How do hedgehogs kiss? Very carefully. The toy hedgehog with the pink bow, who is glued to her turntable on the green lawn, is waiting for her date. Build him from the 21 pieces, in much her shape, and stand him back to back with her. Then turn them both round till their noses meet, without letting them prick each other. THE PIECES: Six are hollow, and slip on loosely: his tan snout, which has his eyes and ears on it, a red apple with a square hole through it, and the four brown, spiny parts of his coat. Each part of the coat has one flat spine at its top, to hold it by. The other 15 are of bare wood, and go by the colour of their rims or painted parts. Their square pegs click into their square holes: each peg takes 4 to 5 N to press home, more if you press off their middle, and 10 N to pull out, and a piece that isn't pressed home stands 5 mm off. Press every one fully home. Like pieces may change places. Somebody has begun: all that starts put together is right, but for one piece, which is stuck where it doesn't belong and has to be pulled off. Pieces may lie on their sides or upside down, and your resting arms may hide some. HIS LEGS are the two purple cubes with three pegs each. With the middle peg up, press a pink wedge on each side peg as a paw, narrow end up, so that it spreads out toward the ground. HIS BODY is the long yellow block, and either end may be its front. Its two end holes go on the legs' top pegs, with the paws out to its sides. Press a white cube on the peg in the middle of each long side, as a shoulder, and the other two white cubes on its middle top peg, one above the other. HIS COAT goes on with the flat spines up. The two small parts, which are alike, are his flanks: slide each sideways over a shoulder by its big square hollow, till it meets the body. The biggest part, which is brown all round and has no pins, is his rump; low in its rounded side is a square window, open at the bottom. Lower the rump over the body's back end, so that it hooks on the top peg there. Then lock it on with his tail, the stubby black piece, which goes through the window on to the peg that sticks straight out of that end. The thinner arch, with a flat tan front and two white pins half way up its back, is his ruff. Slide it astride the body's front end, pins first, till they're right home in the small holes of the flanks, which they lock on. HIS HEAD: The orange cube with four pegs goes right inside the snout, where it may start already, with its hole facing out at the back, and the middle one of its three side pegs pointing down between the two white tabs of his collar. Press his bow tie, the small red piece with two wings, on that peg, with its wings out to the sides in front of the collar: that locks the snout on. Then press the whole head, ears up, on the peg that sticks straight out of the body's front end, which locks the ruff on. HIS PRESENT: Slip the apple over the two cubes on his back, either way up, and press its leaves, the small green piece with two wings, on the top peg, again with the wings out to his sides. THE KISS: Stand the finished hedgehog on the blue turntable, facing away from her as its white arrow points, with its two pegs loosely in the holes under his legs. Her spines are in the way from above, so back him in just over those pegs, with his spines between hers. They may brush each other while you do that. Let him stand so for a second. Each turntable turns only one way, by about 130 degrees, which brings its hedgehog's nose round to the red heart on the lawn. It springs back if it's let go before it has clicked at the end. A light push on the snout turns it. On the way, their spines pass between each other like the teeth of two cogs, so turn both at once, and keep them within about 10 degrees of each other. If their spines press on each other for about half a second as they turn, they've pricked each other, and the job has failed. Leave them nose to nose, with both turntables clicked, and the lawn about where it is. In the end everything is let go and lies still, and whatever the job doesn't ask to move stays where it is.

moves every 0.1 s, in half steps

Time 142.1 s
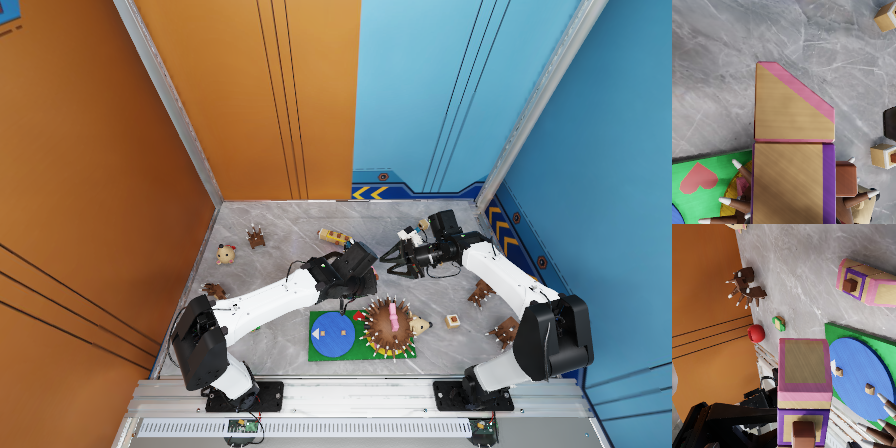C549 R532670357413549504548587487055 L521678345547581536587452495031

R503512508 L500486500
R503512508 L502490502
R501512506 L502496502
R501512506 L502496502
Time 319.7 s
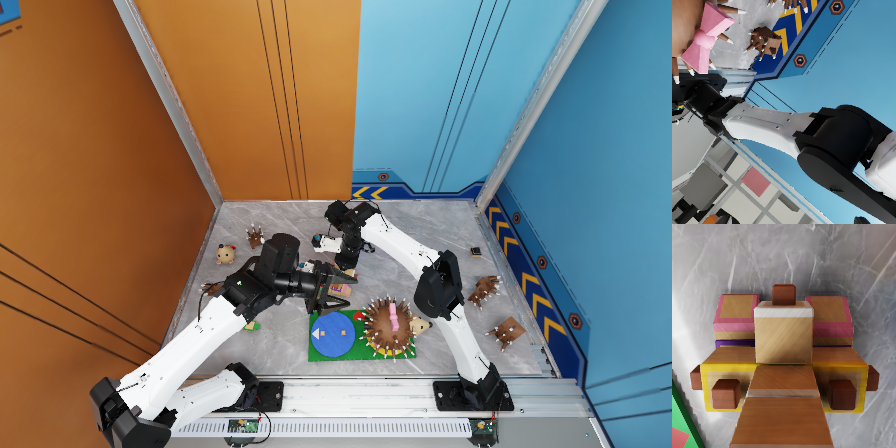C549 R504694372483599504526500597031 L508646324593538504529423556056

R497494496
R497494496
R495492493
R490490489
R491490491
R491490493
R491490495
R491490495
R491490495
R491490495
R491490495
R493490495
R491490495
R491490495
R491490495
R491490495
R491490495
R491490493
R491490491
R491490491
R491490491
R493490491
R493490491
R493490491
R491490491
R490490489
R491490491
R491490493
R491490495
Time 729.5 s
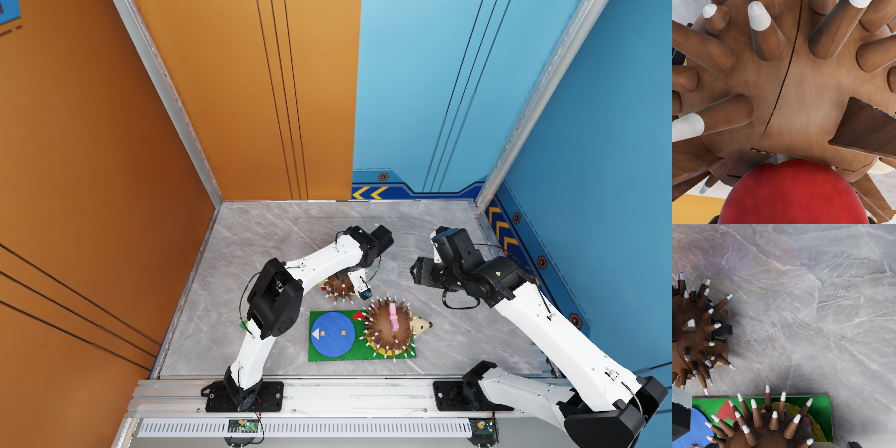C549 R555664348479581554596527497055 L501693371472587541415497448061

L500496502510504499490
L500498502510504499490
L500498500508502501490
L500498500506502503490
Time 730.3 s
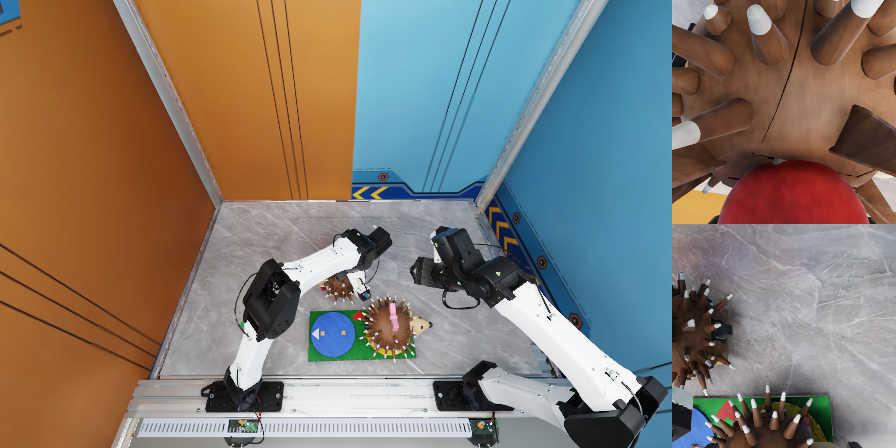C549 R555664348479581554596527497055 L501694371474586544414500449062

L500498500505500503525
L498498500503500504522
hold
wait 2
L513466478500500500500
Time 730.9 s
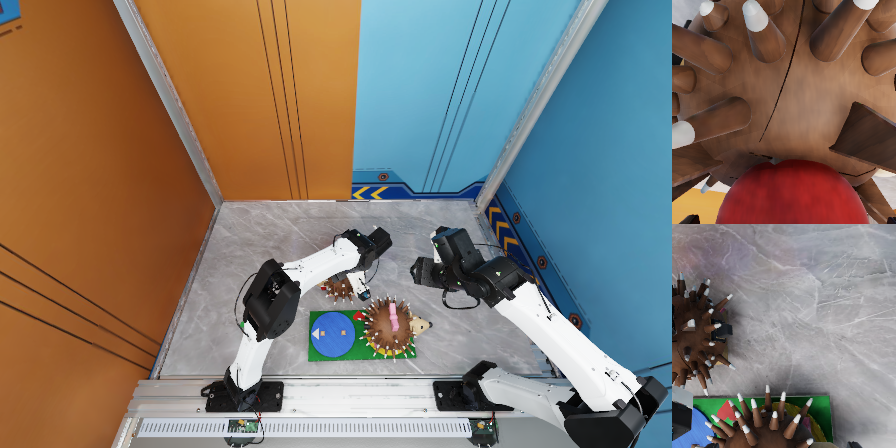C549 R555664348479581554596527497055 L501694372474586545414500449085

L525434458496500499500
L523416448497488492500
L515418444498476488500
L474454445496460486500
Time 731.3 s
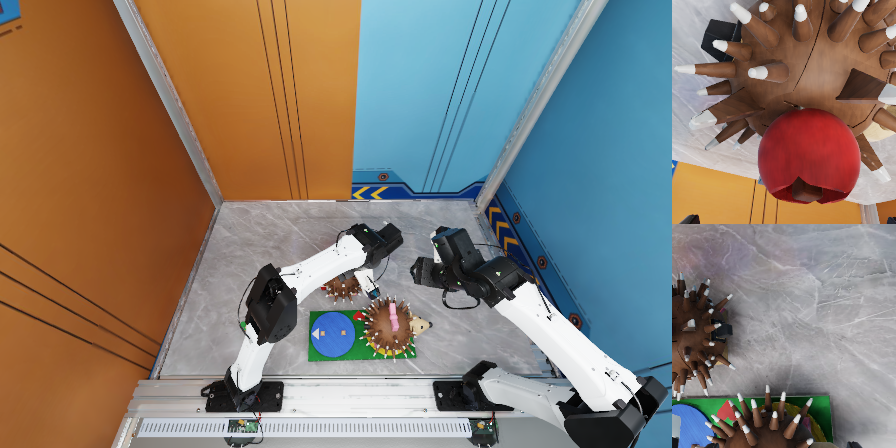C549 R555664348479581554596527497055 L506682367476586545416504446085

L445478449496450484500
L431492455497446480500
L428498459499442478500
L431500467502442473500
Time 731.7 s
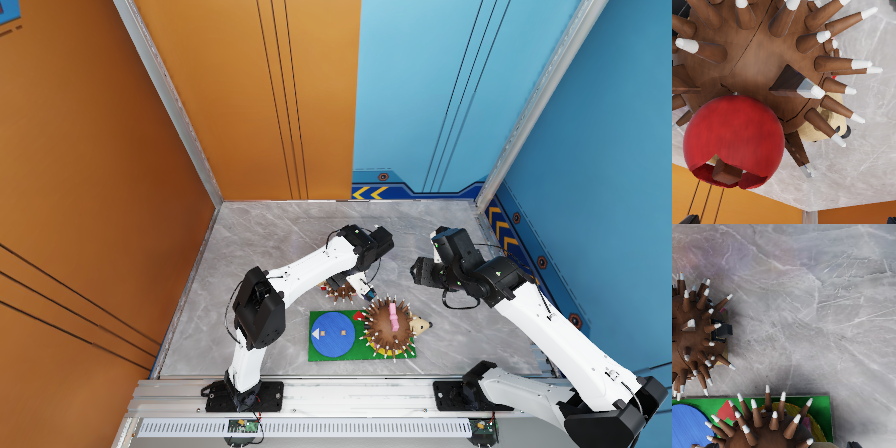C549 R555664348479581554596527497055 L496681360471588539431508428085

L437506470502442473500
L441506470504442471500
L448504471504444471500
L450504470506444471500
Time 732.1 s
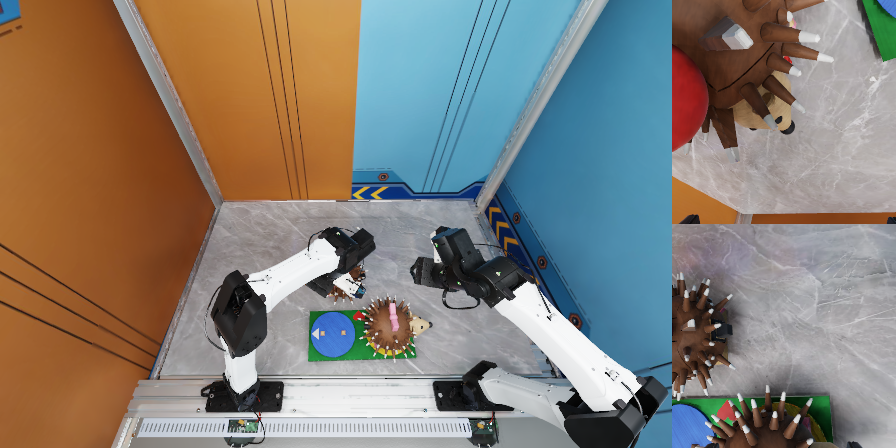C549 R555664348479581554596527497055 L484683355469590532453514413085

L450504470506444471500
L450504470506442471500
L452504470506442471500
L452504470506442471500
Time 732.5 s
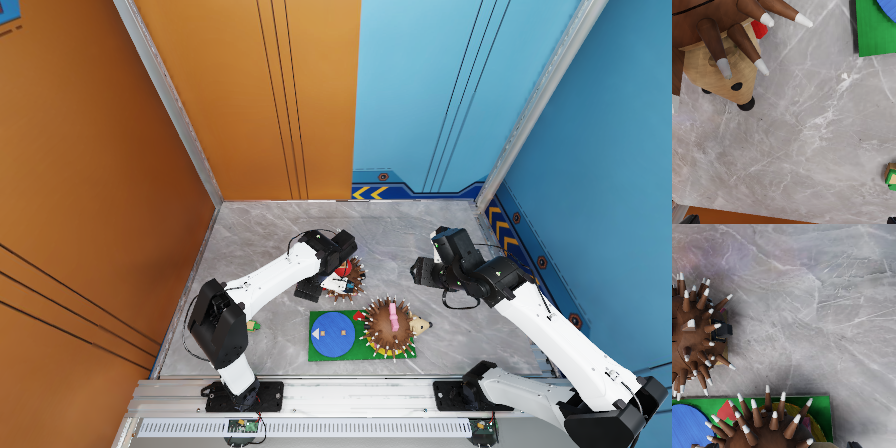C549 R555664348479581554596527497055 L475684351470592527476520405085

L452506470504444471500
L452508470504444471505
L454508470504444471505
L454508470506444473500
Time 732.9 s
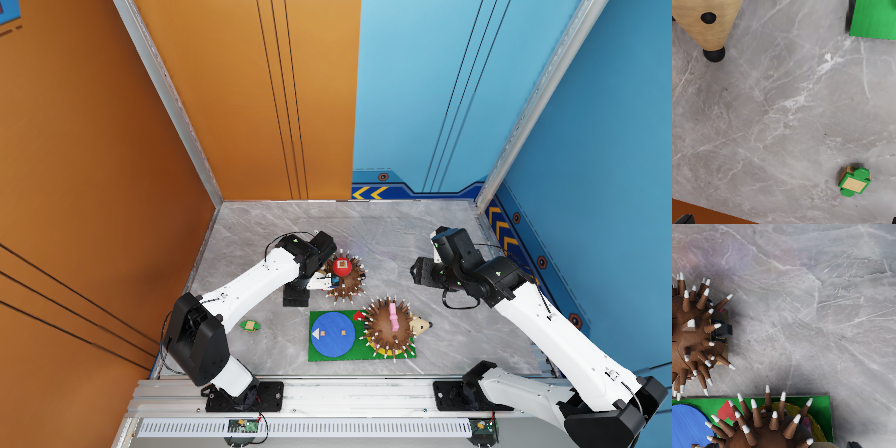C549 R555664348479581554596527497055 L464685346473594521507524403089

L456506472506446473500
L456508472506446473500
L456508472504446473500
L454508472504446473500
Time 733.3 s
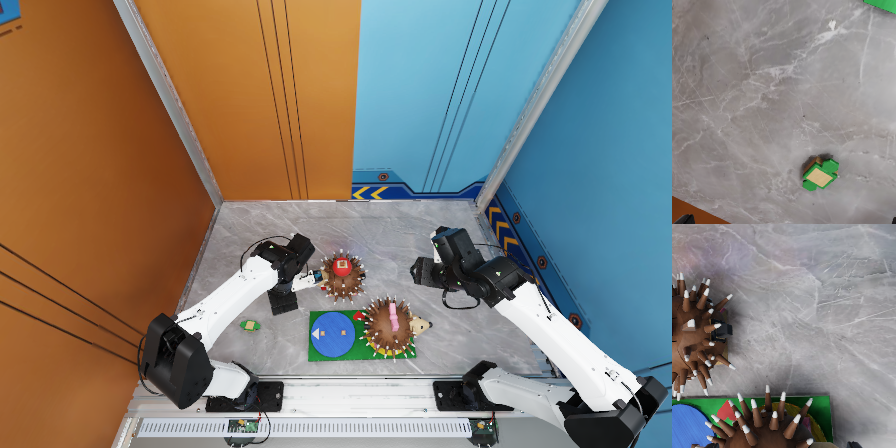C549 R555664348479581554596527497055 L455686342477596518531525408089

L456508474504446473500
L456508474504446473500
L458510473504448473500
L458510473506448473500
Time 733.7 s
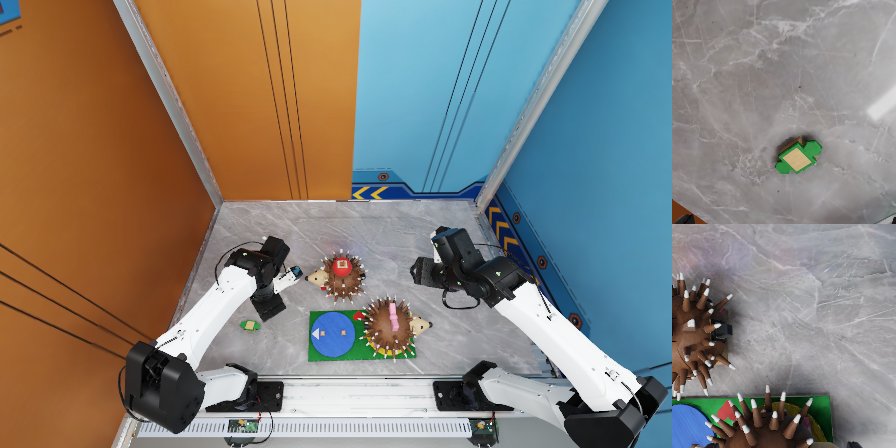C549 R555664348479581554596527497055 L444687336482597514560522423089

L458512473506450473500
L461512477506450473500
L461514479506450473500
L463518481506452473505
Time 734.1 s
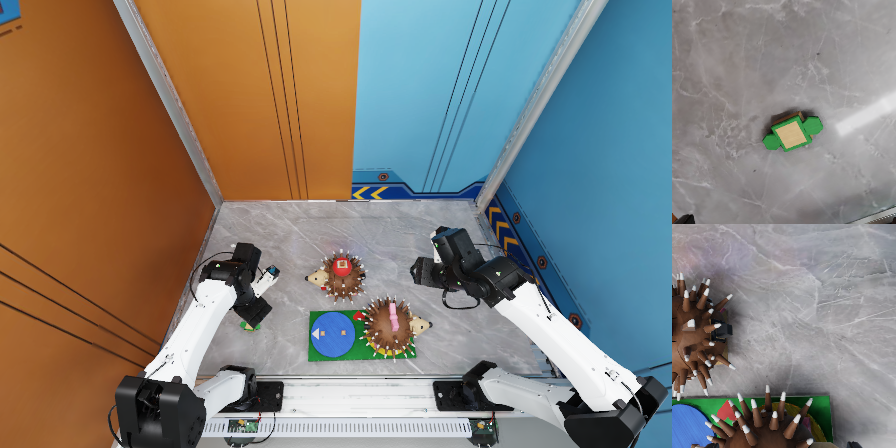C549 R555664348479581554596527497055 L435689331488598513580517443091

L463522481506452473505
L472532488508454473500
L479542495508454473500
L497532505507470479500
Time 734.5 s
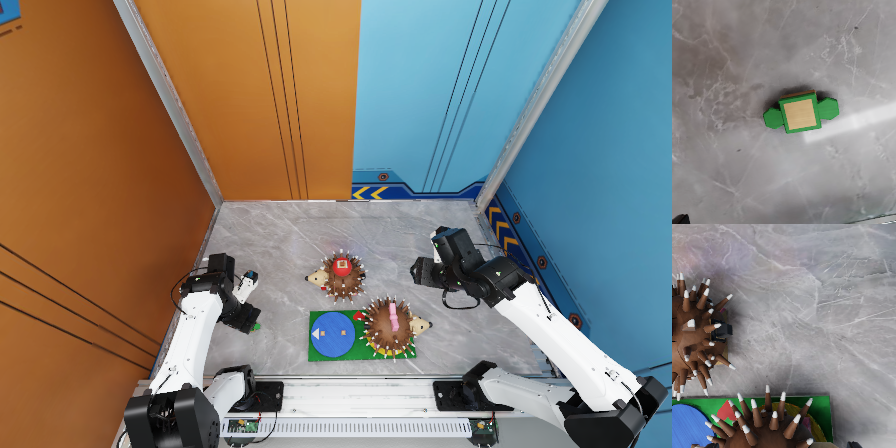C549 R555664348479581554596527497055 L428694327494599511593510463094

L506530515509472481500
L513528522512474482500
L511534519510470483500
L508526517508474485500
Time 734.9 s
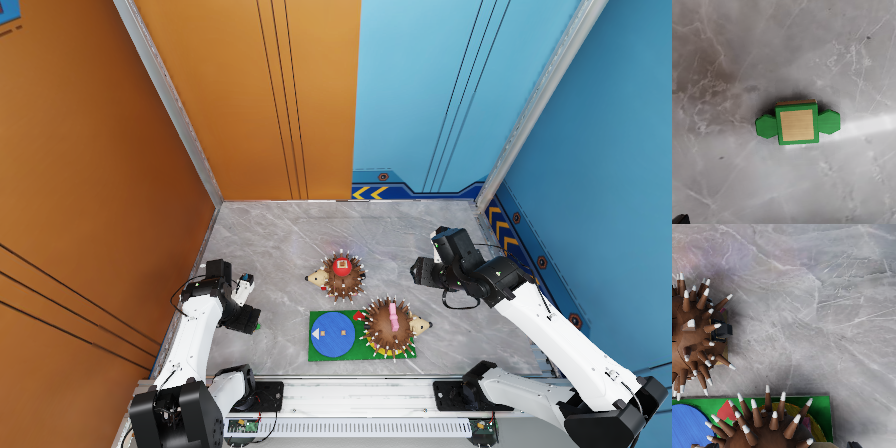C549 R555664348479581554596527497055 L428700326498599512597504477094

L509520519509480489500
L509518521509486489500
L508520517507490491500
L508520517505492491500
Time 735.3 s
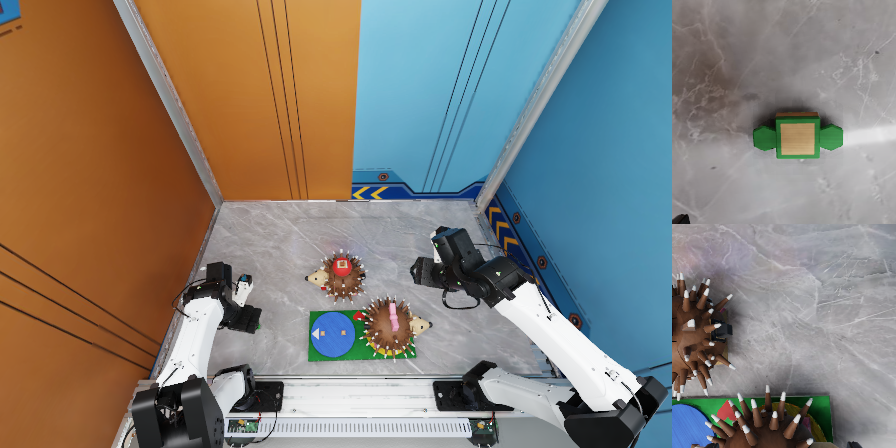C549 R555664348479581554596527497055 L428703327499599514598503482094

L508520515505494491500
L508520515503494492500
L508514513503494494500
L508508513503494494500
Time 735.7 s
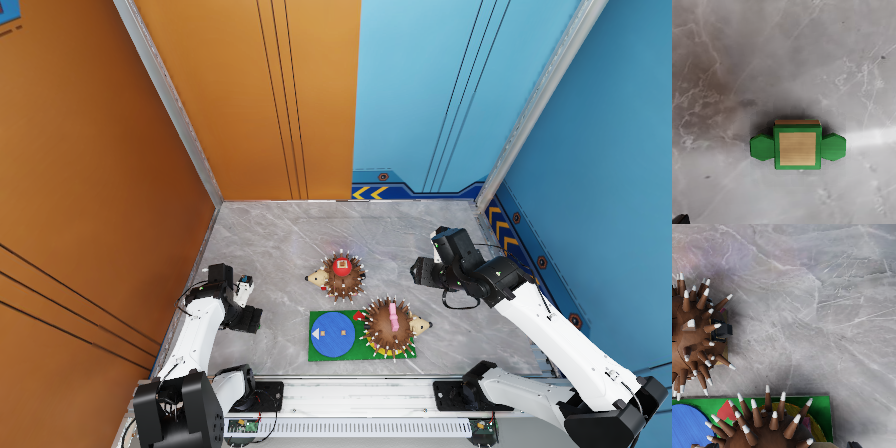C549 R555664348479581554596527497055 L428705328500599514599503483094

L508504511505496493500
L507504509503496494500
L507504509503496494500
L507502509503496494500
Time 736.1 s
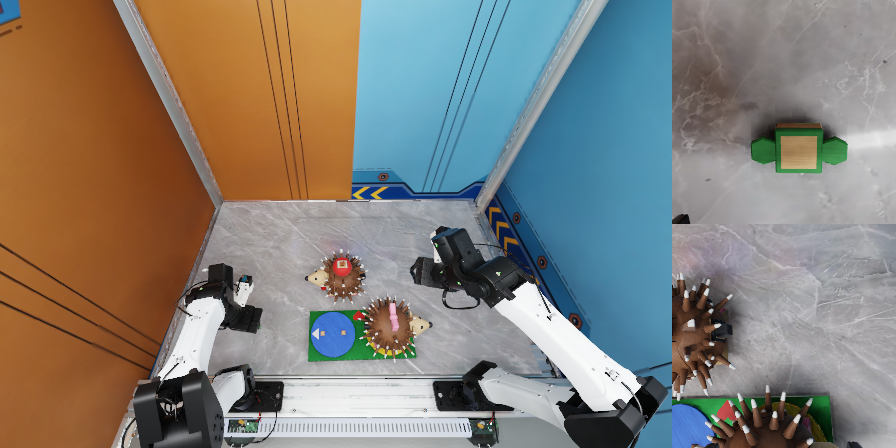C549 R555664348479581554596527497055 L428705328500599515599503484094

L507502507503496494500
L509502507501496494500
L509502507501498494500
L509502507501498494500
L507502507501498494500
L507502507503498494500
L509502507503498494500
L510524513503498494500
L513542518503498494500
L513542518503498494500
L511538523505498493500
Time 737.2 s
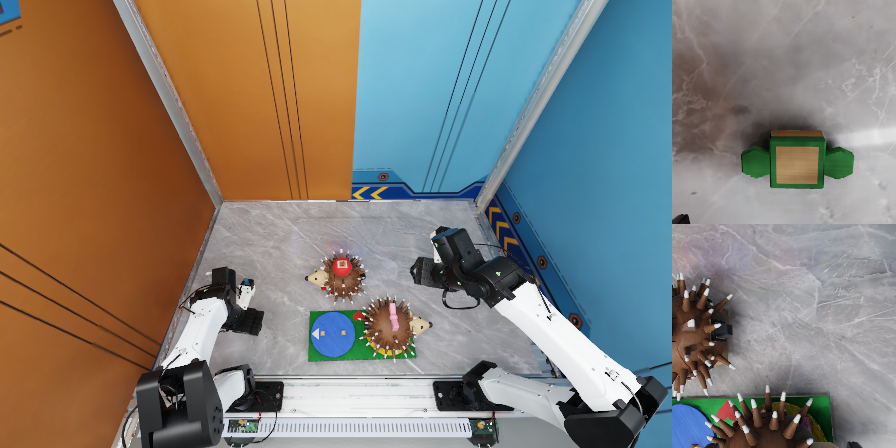C549 R555664348479581554596527497055 L428711328500599513599502484094

L510530527507498495500
L509530525507498493500
L511526521505498493500
L511520519505498493500
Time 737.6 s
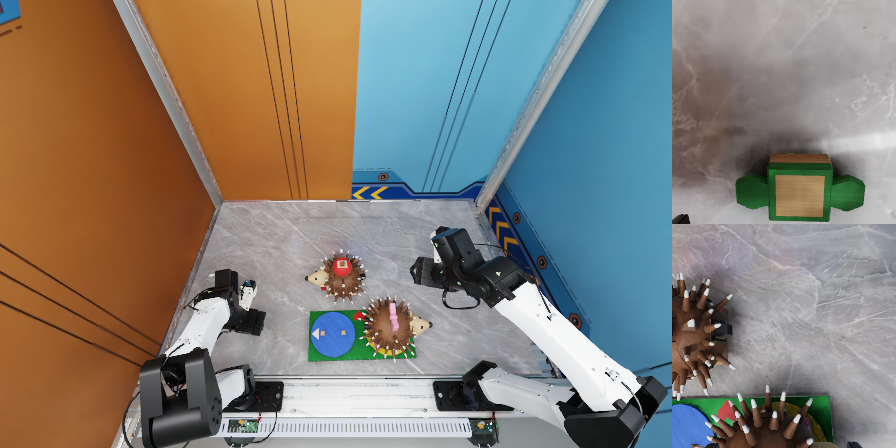C549 R555664348479581554596527497055 L428715330500599514599502485094

L511518519505498495500
L510518517505498493500
L510520515505498493500
L510520513503498494500
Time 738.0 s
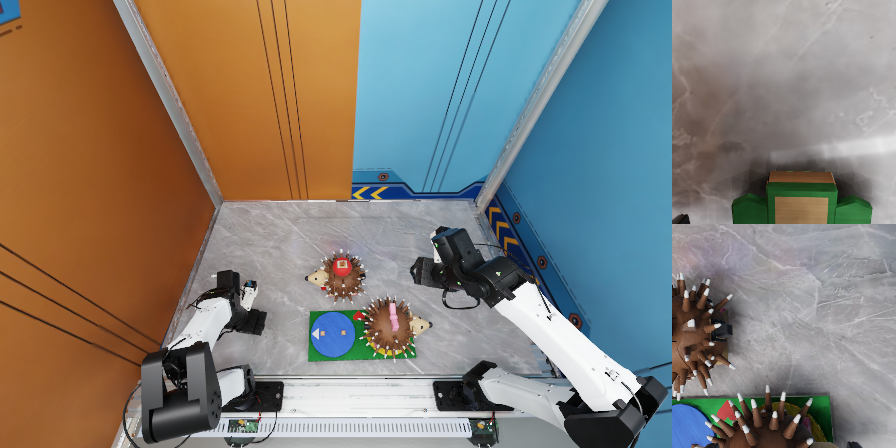C549 R555664348479581554596527497055 L428718331500599515599502484094

L510514513503498494500
L510508511503498494500
L510504511503498494500
L511504509503498494500
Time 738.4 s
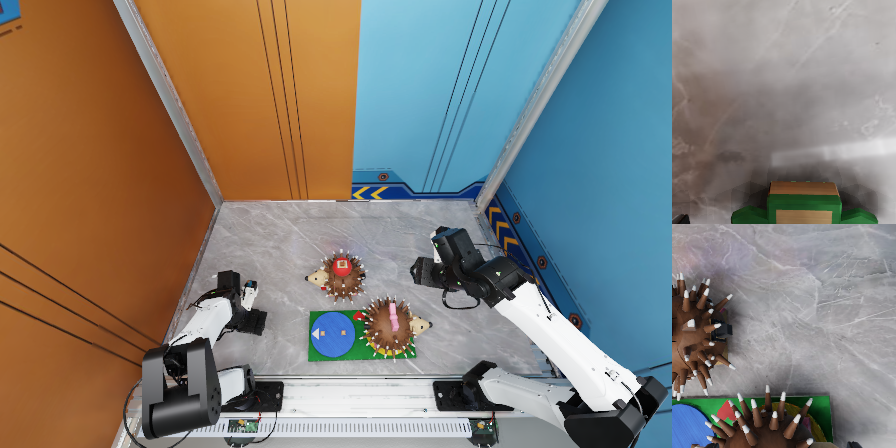C549 R555664348479581554596527497055 L428719331500599515599502485094

L511504507503498494500
L511504507503498494500
L511504505501498494500
L511504507501498494500
L511502507501498494500
L511502507501498494500
L511502507501498494500
L511502507501498494500
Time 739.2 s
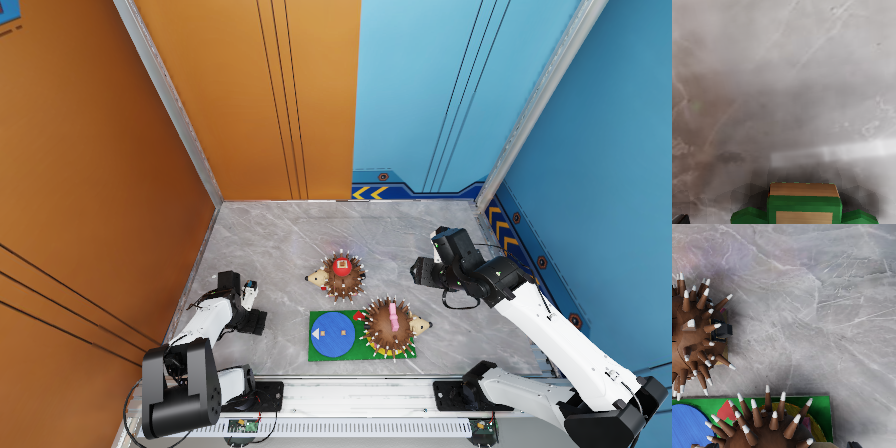C549 R555664348479581554596527497055 L428719331500599515599502485094

L511502507501500494500
L509502507503500494500
L507500505
L505500505
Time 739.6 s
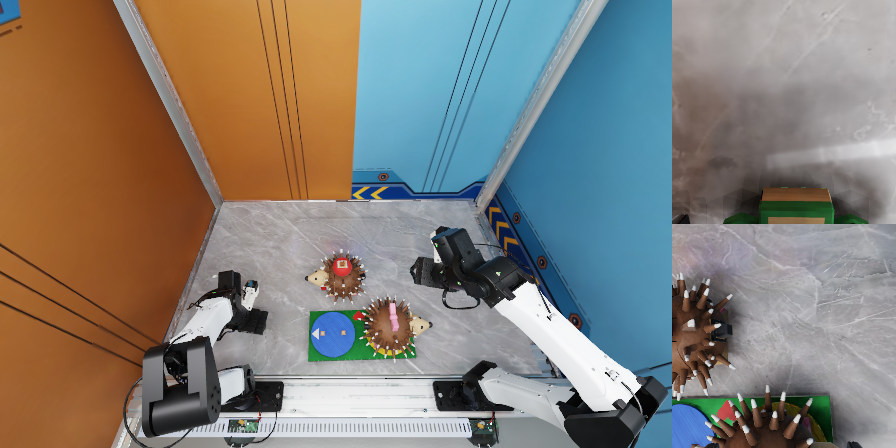C549 R555664348479581554596527497055 L429719332502599516599501485094

L505500503
L503500504
hold
hold
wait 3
